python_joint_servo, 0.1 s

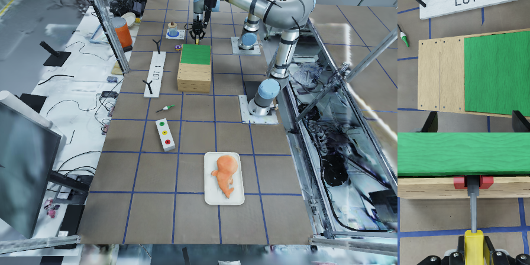R joints 79 -88 125 -127 -75 -100, 451 -255 99, 1 27 -96, 100 -3 0, 22. L joints -132 -102 -76 -93 111 -38, 405 -38 357, 22 29 -93, -3 -95 -30, 85. Camera 455 1131 1014, -2 -48 -87, -100 -1 3
right.servo_j([1.379, -1.528, 2.190, -2.211, -1.310, -1.740])
right.gripper.move(0.022)
left.servo_j([-2.305, -1.789, -1.329, -1.620, 1.940, -0.661])
left.gripper.move(0.085)

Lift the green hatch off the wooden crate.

right.servo_j([1.277, -1.496, 2.226, -2.197, -1.140, -1.863])
right.gripper.move(0.000)
